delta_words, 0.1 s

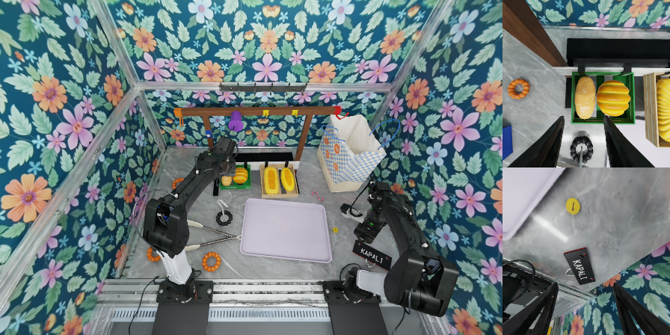R 458 786 312, 16 99 -2, 70 -10 71, 78. L -108 709 559, -2 83 55, 100 0 4, 52. Camera 901, 1 78 63, 100 -1 0

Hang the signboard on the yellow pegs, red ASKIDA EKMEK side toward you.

R right 5 down 21 near 17 tipnear 8 ccw 7 tipright 3 open 1 L open 1
